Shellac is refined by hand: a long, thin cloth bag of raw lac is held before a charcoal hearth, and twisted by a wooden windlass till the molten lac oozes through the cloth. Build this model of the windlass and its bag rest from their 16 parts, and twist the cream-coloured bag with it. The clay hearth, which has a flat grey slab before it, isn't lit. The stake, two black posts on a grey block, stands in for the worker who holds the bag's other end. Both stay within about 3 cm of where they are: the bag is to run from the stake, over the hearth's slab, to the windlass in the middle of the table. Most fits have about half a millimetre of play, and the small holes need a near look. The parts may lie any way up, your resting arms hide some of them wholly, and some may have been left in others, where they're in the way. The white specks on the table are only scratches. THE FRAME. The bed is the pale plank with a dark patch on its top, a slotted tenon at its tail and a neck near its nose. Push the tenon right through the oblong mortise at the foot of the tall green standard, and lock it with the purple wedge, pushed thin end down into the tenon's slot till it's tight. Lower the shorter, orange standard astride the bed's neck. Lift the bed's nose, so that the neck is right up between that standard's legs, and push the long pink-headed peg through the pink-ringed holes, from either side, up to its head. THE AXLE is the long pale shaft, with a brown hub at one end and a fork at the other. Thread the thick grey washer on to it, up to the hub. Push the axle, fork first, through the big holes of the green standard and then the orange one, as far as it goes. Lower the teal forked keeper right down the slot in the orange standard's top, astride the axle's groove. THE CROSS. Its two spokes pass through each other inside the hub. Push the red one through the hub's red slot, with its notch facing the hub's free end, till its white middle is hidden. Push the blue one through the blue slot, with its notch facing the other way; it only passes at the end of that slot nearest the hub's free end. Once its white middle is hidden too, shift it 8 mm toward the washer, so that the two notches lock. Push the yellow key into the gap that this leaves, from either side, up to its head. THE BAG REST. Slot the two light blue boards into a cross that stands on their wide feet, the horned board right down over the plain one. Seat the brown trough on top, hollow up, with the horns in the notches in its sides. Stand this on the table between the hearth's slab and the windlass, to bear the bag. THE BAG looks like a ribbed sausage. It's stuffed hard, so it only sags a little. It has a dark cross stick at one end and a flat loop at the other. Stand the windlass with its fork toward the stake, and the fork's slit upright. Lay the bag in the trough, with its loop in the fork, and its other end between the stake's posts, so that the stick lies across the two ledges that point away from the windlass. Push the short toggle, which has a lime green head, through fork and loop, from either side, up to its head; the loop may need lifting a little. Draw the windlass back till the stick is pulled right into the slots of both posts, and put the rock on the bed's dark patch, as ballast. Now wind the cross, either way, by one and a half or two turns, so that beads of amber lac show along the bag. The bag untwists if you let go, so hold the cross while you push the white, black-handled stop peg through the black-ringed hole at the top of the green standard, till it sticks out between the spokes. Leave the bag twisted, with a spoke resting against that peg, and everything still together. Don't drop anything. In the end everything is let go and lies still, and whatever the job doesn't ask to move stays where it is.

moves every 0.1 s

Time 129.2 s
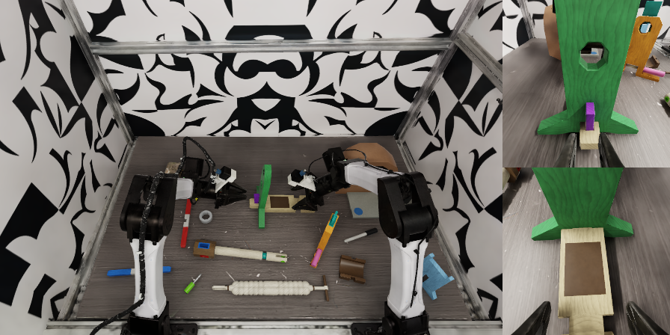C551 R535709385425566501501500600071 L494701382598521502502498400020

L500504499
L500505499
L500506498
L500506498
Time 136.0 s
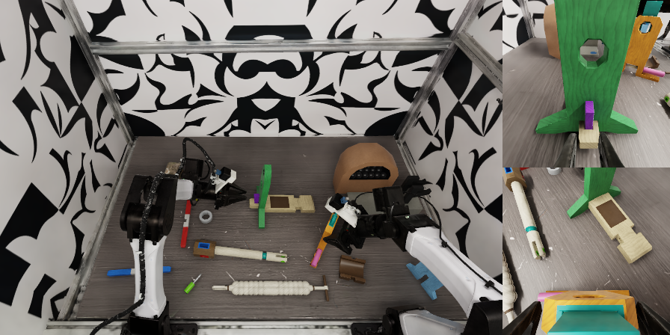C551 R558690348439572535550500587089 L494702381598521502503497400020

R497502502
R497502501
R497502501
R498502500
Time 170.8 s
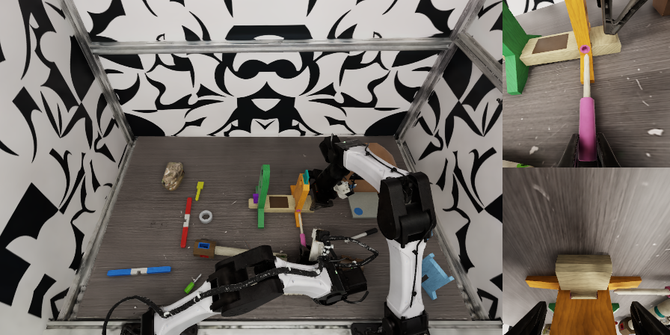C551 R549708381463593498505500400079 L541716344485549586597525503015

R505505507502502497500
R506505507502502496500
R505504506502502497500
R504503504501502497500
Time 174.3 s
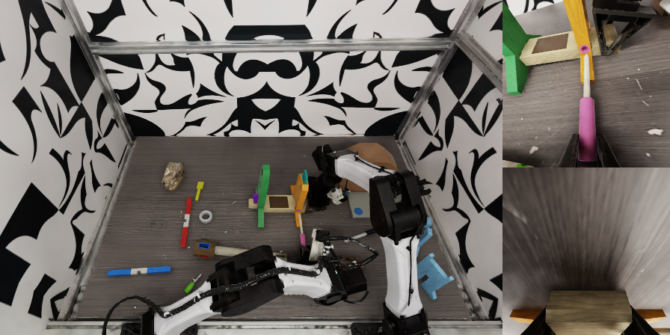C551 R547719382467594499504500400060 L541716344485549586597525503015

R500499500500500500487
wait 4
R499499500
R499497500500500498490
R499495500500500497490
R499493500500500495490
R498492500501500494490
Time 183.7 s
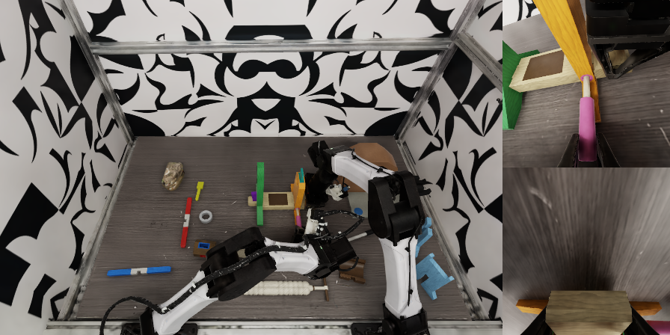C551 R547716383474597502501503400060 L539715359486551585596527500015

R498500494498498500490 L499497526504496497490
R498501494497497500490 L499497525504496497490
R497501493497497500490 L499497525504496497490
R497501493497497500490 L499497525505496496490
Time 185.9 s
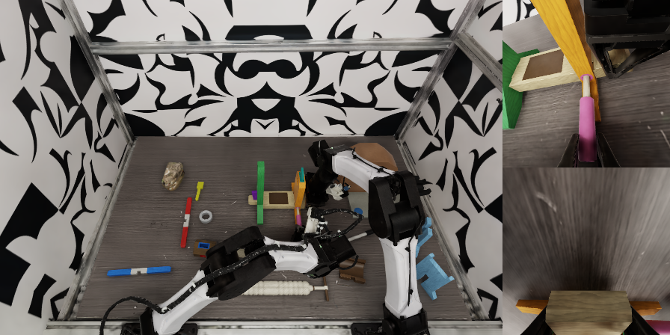C551 R548716384475597503500503400060 L539715360486551585596527499015

R497501493497497501490 L502500490
R497501495498497500490 L501500488501499499490
R497501496 L501500485
R498501498 L501500483502499500490
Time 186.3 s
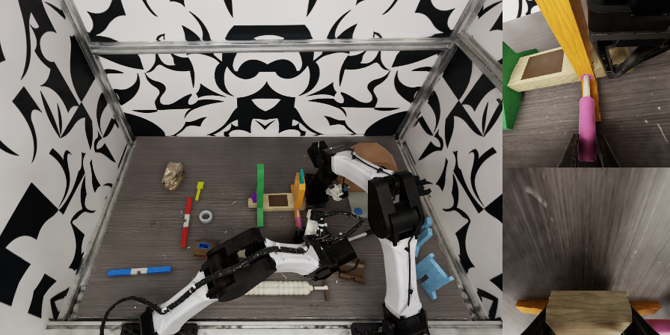C551 R547716382475597500503501400060 L539715358486551585597525501015

L500500486
L500500485
R500501504 L500500485
R501501505 L501500483502500502490
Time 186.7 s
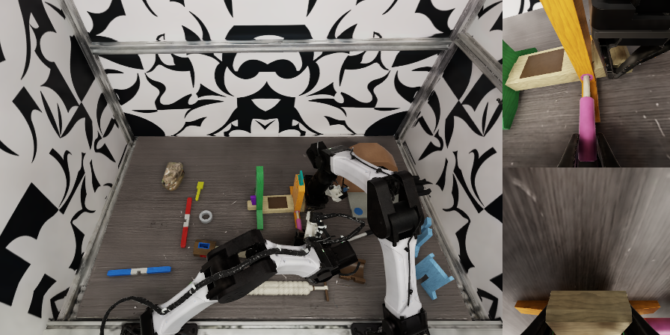C551 R547716381475597498505499400060 L539715356486551585597522503015

R501500505 L501500481502501503490
R502500506 L502499480503501503490
R502500507502503500490 L502499478503501504490
R502499508502503500490 L502500479503501504490
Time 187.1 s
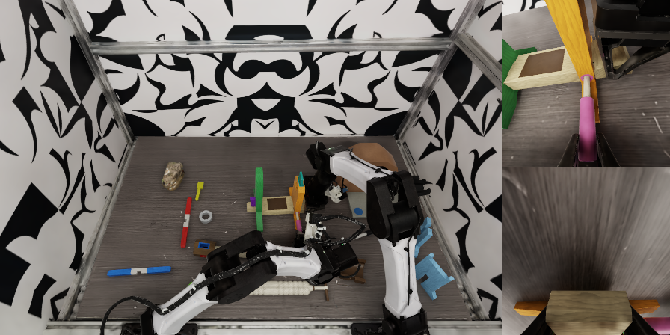C551 R546716379474597496507498400060 L539715355485551585598520505015

R502500508503503500490 L501500480502502505490
R502500509503504500490 L502500481502502506490
R502500509503504500490 L502500482502503506490
R502500509503504500490 L502500482502503506490
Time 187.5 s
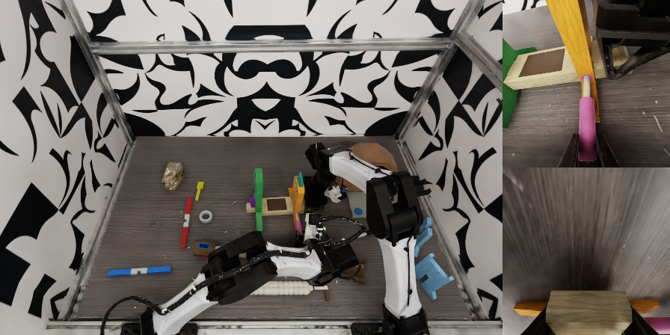C551 R546716379474597496507498400060 L539715355485551585598520505015

R502500509503504500490 L502500482502503506490
R502500509503504500490 L502500483502503506490
R502500509503503500490 L502500483502503506490
R502500509503503500490 L502500483502503505490
R502500509503503500490 L502500483502503505490
R502500509503503500490 L502500483502503505490
R502500509503503500490 L502500483502503506490
R502500508503503500490 L502500483502503506490
R502500508502503500490 L502500483502503505490
R502500507502503500490 L502500483502503505490
R502500507502503500490 L502501483502503505490
R502500508502503500490 L502501483502503505490
R502500507502503500490 L502501483502503505490
R502500507502503500490 L502501483502503505490
R502500507502503500490 L502501483502503505490
R502500507502503500490 L502501483501503505490
R502500507502503500490 L502501483501503505490
R502500507502503500490 L501501488501502504490
R502500508502503500490 L499501493501501503490
R502500508502503500490 L499501498501500502490
R502500507502503500490 L498501503501499500490
R502500507502503500490 L499501502
R502500507502503500490 L499501502
R502500506502503500490
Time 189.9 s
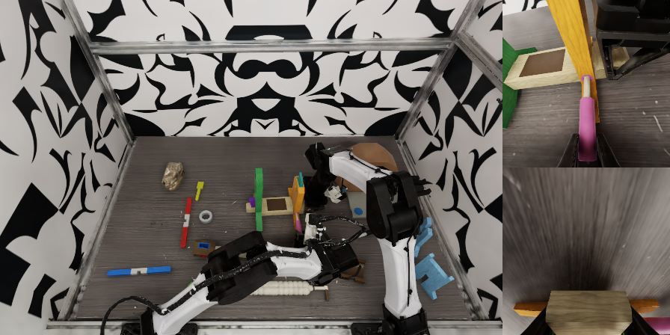C551 R546716379474596496507498400060 L539714355485551585598520506015

R502499506502502500490
R502499506502502500490
R502499505
R501499502 L498500502
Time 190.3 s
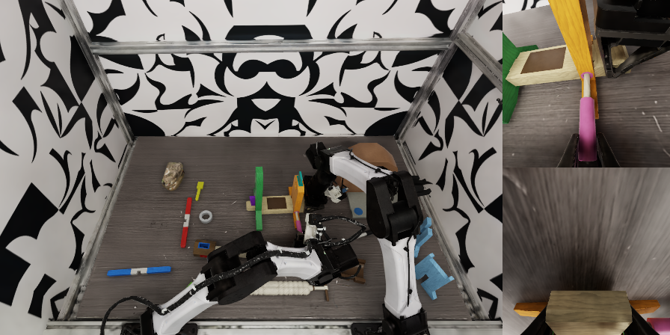C551 R546716380474596497505498400060 L539715355485551585598519506015

R501499502 L498500503
R501499502 L498500505
R501499501 L498500508
L497500514
L497499517
L497499518
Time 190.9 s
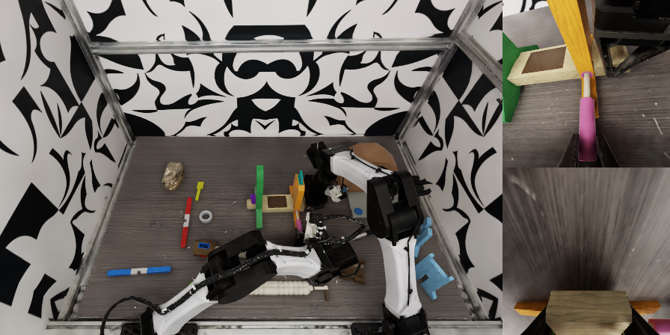C551 R546716382474596499503500400060 L539714356486551585598521504015

R499499498 L496499518501498500490
R498499495 L496499518502497500490
R498499493 L495499519502497499490
R498499493498498500490 L495498522502497499490
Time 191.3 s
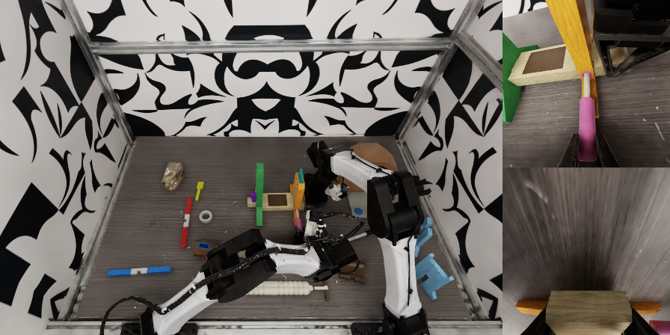C551 R547716383474597501503502400060 L539714357486551585598522503015

R498500492498498500490 L495498524502497499490
R498500492497498500490 L495498523503496498490
R498500492498498500490 L495498522503496498490
R498500492497498500490 L495498521503496497490
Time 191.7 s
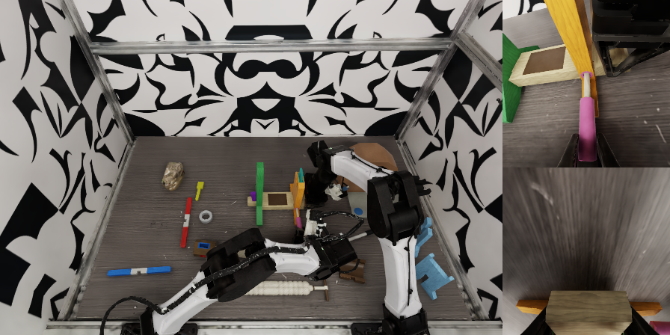C551 R547716383474597502502502400060 L539714358486551585597522503015

R498500492497498500490 L495498521503496497490
R498500492498498500490 L495498521503496497490
R498500492498498500490 L495498521503496497490
R499500492497498500490 L495498520503496497490
R499500491497498500490 L495498518502496498490
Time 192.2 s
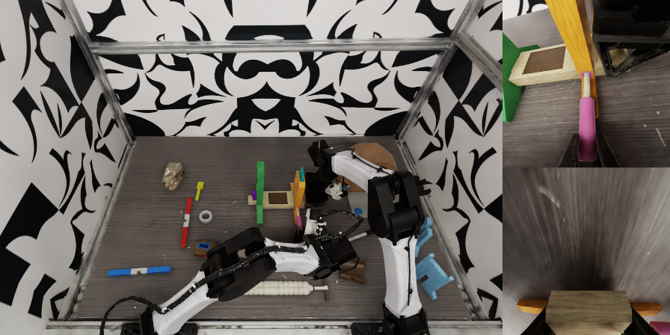C551 R547716384474596503501503400060 L539714359486551585597522502015

R499500490497498500490 L495498517502496498490
R498500490497498500490 L495498516502496498490
R498500490496498500490 L495498516502496498490
R498500490496498500490 L495498516502496497490
R499500490496498500490 L495498516502496497490
R498500489496498500490 L495498516502496497490
R498500489496498500490 L495498516502496498490
R498500489496498500490 L495498516502496497490
R498500489496498500490 L495498516502496497490
R498500489496498500490 L495498516502496497490
R499500489496498500490 L496498512502496497490
R499500489496498500490 L498498509502496497490
R498500489496498500490 L498498504502497498490
R499500489496498500490 L498499499502497498490
R499500489496498499490 L498499500502497498490
R499500490496498499490 L498499496501497498490
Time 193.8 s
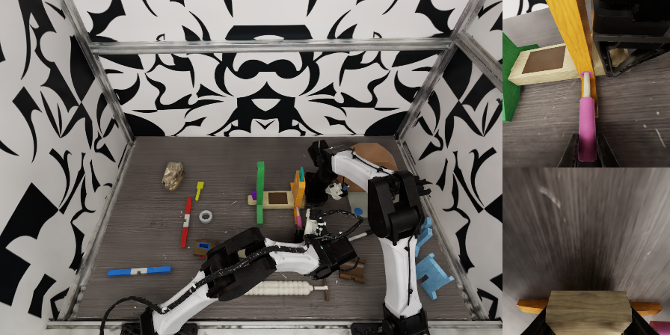C551 R547716384474596503501503400060 L539715359486551585598521503015

R499500490497498500490 L499499494501497499490
R499500491497498500490 L499499492
R499500493498498500490 L499500491
R499500495 L499500490
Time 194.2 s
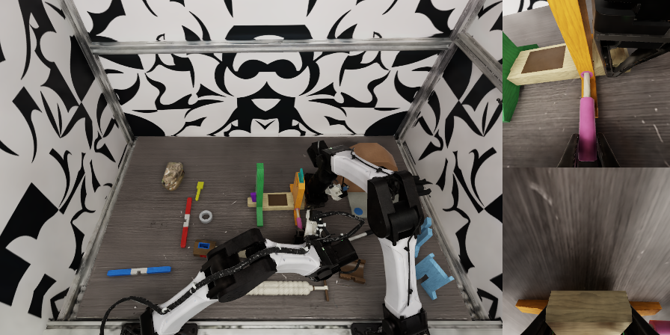C551 R547716383474597501503502400060 L539714358486552584598520504015

R500500496 L499500488501499501490
R500500498 L499500489
R501500502 L500500489
R502500506 L501500490
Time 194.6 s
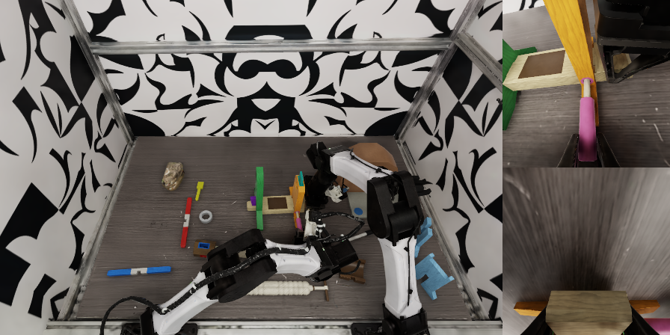C551 R546716380474597497505499400060 L539714357485552584598519505015

R501500507 L501500490
R501500507502502500490 L501500491
R501500507 L501500491
R501500507 L500500493
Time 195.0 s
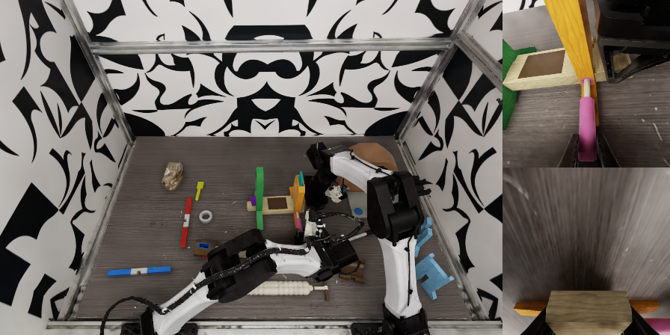C551 R546716380474597497505498400060 L539714357485552584598519506015

R501500507 L499500494
R500500506 L499500495
R500500506 L499500498
R500500506
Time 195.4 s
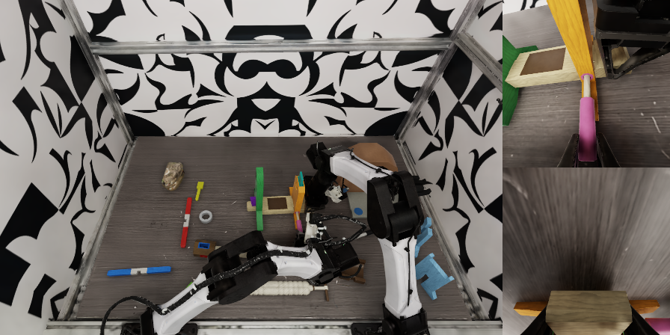C551 R546716380474597497505498400060 L539714355485551584598520505015

R500500506
R500499506
R500499506
R500500506
R499499506
R500499506
R500500506
R500500505
R500500505
R500500505 L499501500501501500490
R500500504
R500500503
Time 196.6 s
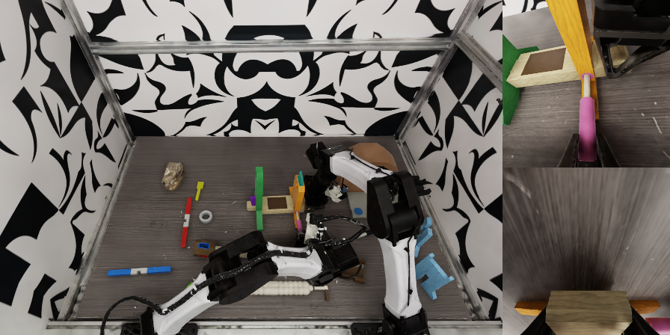C551 R546716380475597498505499400060 L539715355485550585598521505015

R500500502 L498502500
L498502500
hold
hold
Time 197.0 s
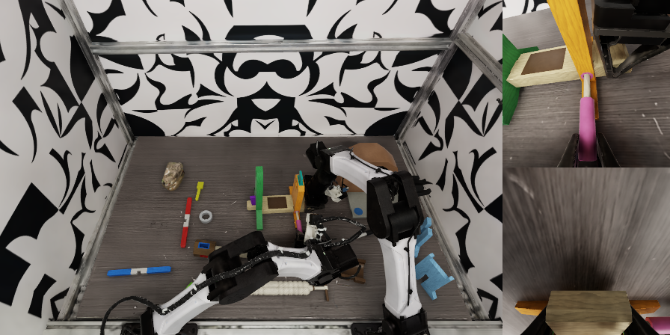C551 R546716381475597498505499400060 L539715356485549586598520505015

hold
L498501501
L497502504499500500490
L497500504
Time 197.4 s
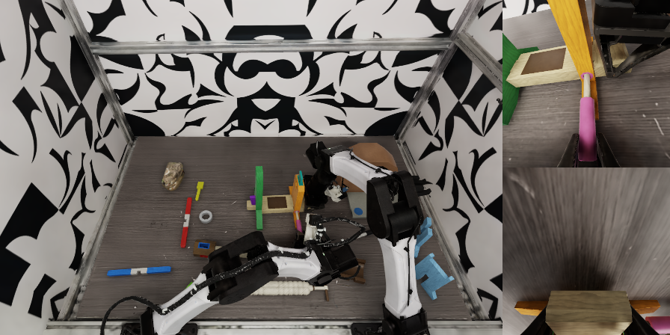C551 R546716381475597498505499400060 L539715356485549586598520505015

L497499504
L498498505
L499497505
L500498506
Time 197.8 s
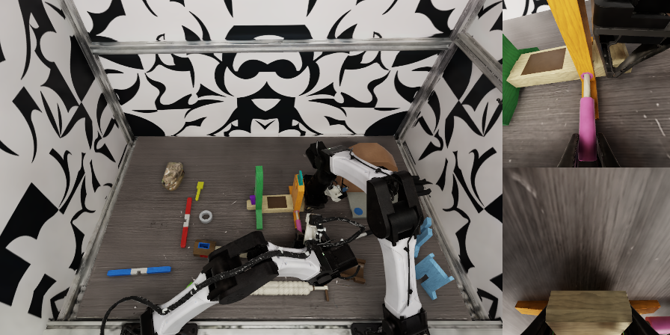C551 R546716381475597499505500400060 L539715356485548586598521505015

L501499507
L500499507
L499501507
L499500507
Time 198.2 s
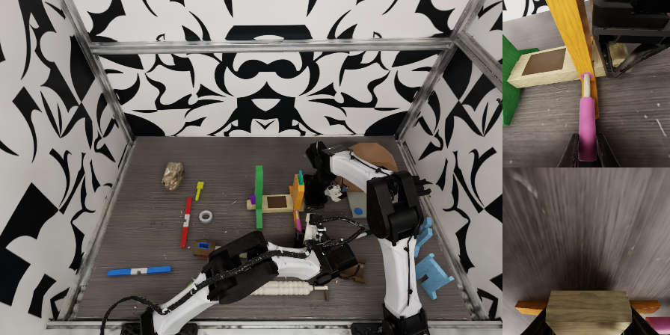C551 R546716381475597499504500400060 L539715356485548586597522505015

L499499506
L499498508
L498498511499499498490
L498497516499498498490
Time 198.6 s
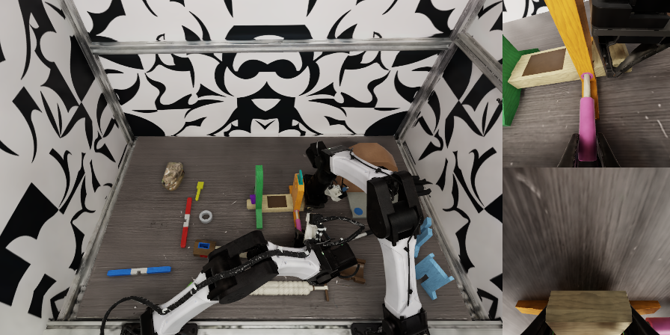C551 R546716382474597500504501400060 L538715357485548586597523504015

L497497520500498497490
R500500498 L497496521500498497490
R500500496 L497496520500498496490
R500501494 L497496519500497496490
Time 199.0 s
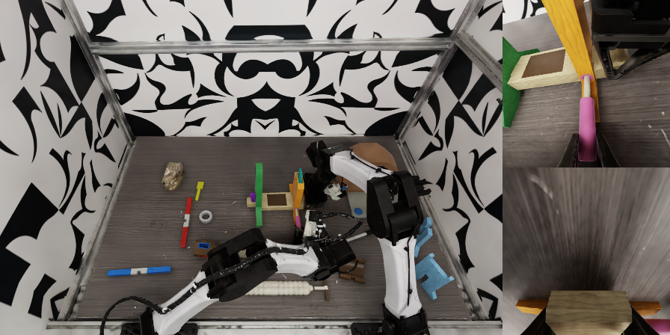C551 R546716383474597502503502400060 L538715359485548586597523504015

R500501493 L497496519500497496490
R500501493 L496495521501497497490
R500501493 L496495522501497497490
R500501493 L496495522501497497490
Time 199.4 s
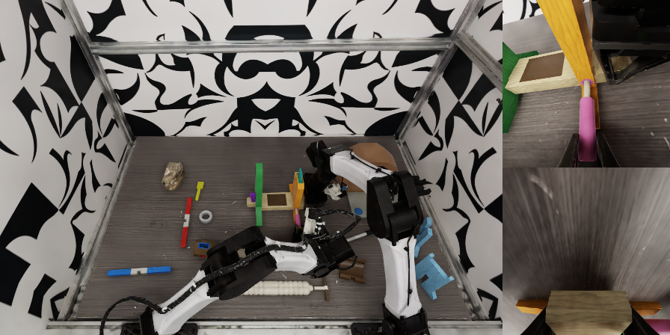C551 R546716383474597501503502400060 L538715361486549586597523504015

R500501494 L496495520501496497490
R501501494 L496495518501496497490
R501501494 L496495516501496497490
R500501495 L496495516501496497490
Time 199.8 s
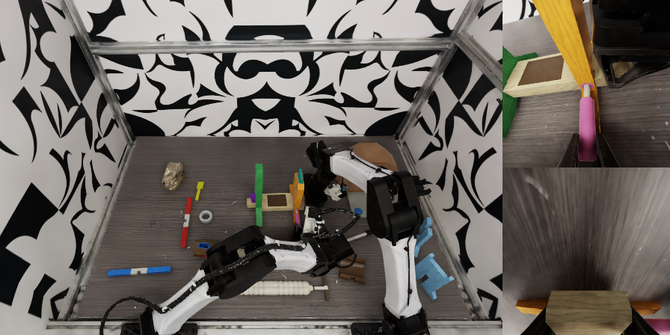C551 R546716382474597501503502400060 L538715362486549586597522503015

R500501496 L496495516501496497490
R500501496 L496495516501496497490
R500501497 L496496514502497497490
R500501498 L496497509502497499490
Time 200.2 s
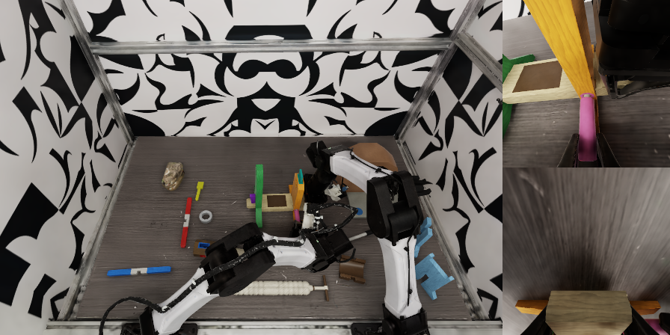C551 R546716382474596500504501400060 L538714365486550585598520505015

L497497505503498500490
R501501499 L497497504
L497497503
L497497502
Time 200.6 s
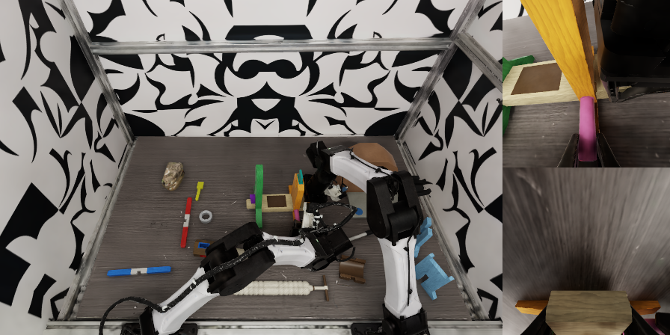C551 R546716382474596499504501400060 L538715365486550586598519505015

L497497502
L497497502
L497497502
L498497502
L497497501
L497497501
L498497501
L498497501
R501500499500500500514 L498497501501499500514
R501500499500500500512 L498497501501499500512
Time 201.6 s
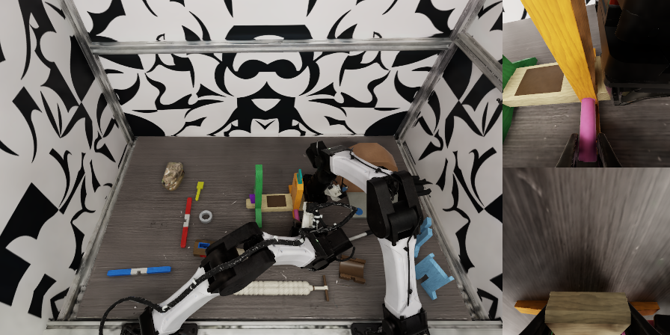C551 R546716381474597498505499400066 L536713367482546587597520509022

R501500499500500500509 L499498500501499500509
R498498506 L509508492494504498500
R496498508504501502500 L517513485491508497500
R496498508504501502500 L519516485489509497500
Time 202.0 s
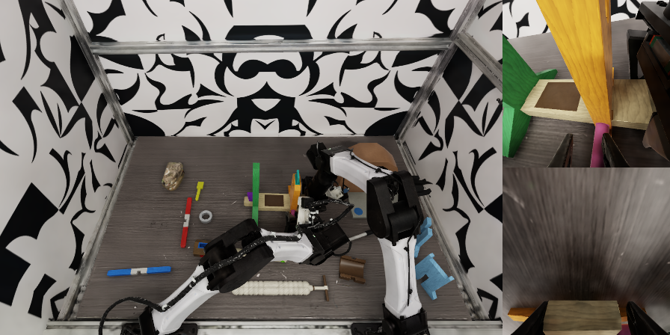C551 R547717379476597496505497400071 L532710370476539589596522517027

R499490508504501502500 L519512479489509496500
R502482509503501502500 L521509473489509496500
R503480509503501502500 L519506474490508496500
R502475509504501502500 L515502476491506496500
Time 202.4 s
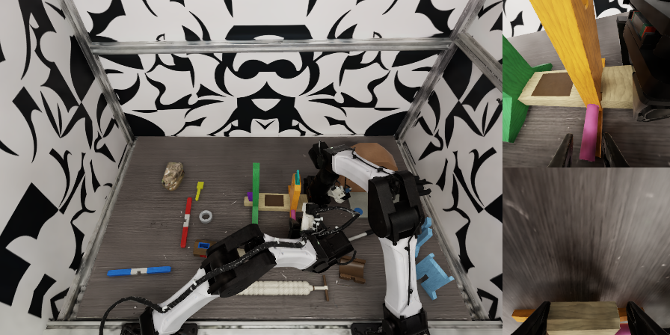C551 R549716380476597495503496400071 L535711364479541589596524512027

R499474508504500502500 L512499481492504495500
R498472507505499502500 L511497483492504494500
R498472509505499502500 L512495484492504494500
R498472509506499502500 L513494485493503494500
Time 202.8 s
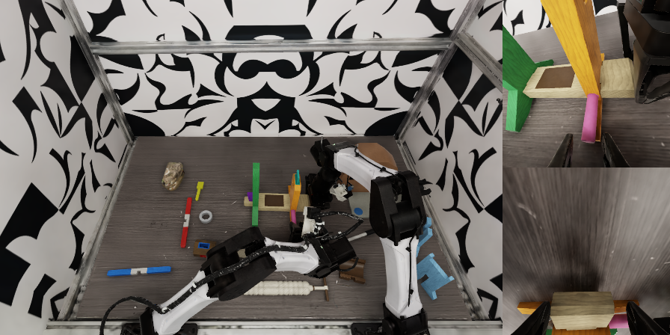C551 R550712380476597495503495400071 L535710361479542588596525511027

R498474509505500502500 L513495486493503494500
R499475508505500502500 L513495486493503494500
R499475508505499502500 L511496487493503494500
R498478508505499502500 L510497489493503495500
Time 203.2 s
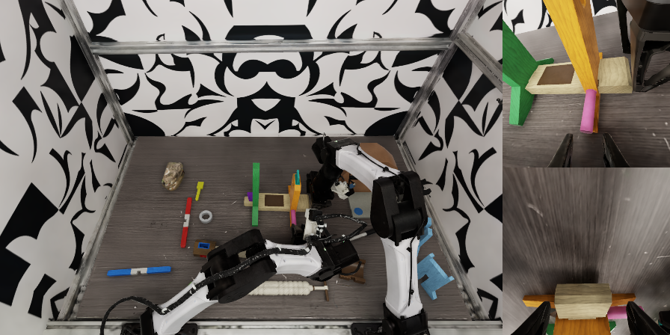C551 R551710380476597495503495400071 L536709358479542588596524511027

R497480508506499502500 L510497492494503494500
R496482508506499502500 L511497494494503494500
R496483508506500502500 L511497494494503494500
R496485508505500502500 L511497494494503494500
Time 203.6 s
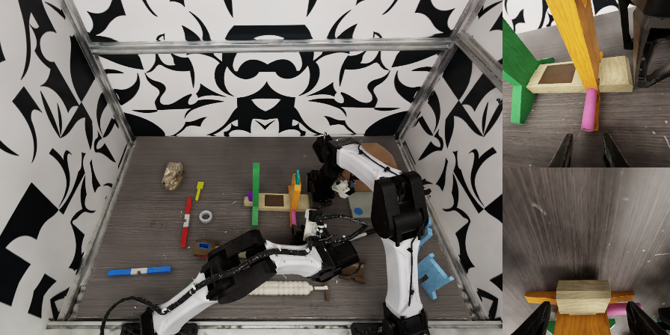C551 R551709380476597495503496400071 L536709358479542588596524511027

R496485508505500502500 L511497494494503494500
R496487508505500502500 L511498495494503494500
R497490506504500502500 L509501496494503496500
R498495504 L505505497495502498500
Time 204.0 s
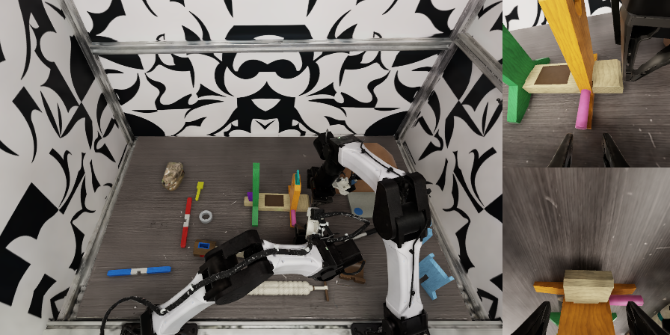C551 R550705381475597499503499400071 L539707357483546587598519509027

R498499503 L502507498496502500500
R498501502 L500505498
R498501502 L499503499
R499501501 L498502500
